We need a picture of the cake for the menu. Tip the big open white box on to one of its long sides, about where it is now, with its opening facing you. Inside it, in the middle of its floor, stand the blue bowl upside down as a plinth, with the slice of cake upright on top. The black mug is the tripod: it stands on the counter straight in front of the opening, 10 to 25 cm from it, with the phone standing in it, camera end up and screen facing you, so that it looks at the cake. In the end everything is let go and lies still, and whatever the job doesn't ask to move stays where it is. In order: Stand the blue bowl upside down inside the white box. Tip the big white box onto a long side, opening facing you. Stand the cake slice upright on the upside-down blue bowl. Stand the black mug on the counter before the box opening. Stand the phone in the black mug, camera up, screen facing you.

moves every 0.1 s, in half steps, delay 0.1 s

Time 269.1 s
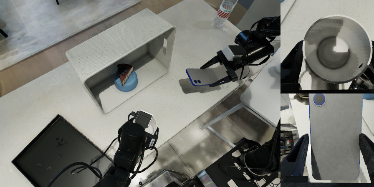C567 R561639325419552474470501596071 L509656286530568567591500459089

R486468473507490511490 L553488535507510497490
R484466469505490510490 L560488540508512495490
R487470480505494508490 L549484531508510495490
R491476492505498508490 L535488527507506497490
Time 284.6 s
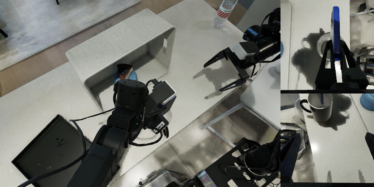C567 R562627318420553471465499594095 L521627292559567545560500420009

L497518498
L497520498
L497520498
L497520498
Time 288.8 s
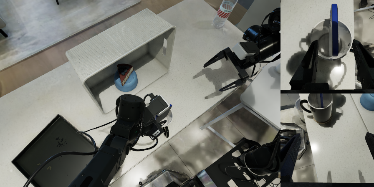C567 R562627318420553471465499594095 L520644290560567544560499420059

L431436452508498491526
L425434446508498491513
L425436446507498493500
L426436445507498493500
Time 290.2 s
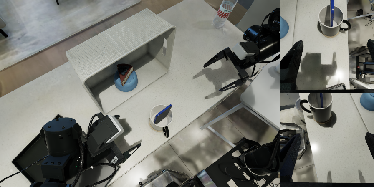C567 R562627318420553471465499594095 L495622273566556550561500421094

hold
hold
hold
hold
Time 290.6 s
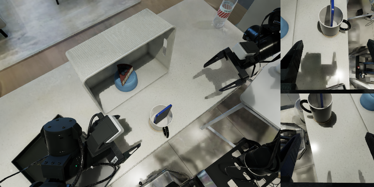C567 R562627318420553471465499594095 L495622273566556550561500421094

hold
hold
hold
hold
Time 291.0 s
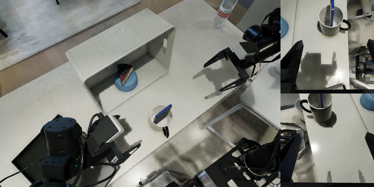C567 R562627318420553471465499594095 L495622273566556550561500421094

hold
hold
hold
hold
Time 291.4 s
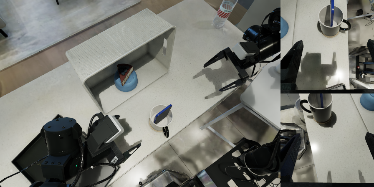C567 R562627318420553471465499594095 L495622273566556550561500421094

done
